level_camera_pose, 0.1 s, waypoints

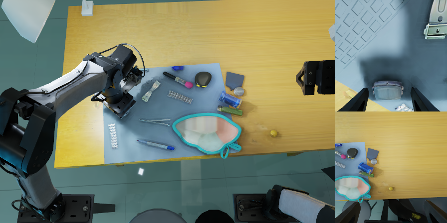R 349 543 275, -3 89 46, 100 1 3, 92. L -148 818 305, -1 100 -1, 79 0 -61, 63. Camera 839, 1 94 33, 100 -1 0
R587636319497589546600501503092 L463705326499600499579500439063

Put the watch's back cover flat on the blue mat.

L463704326500600499579499439063
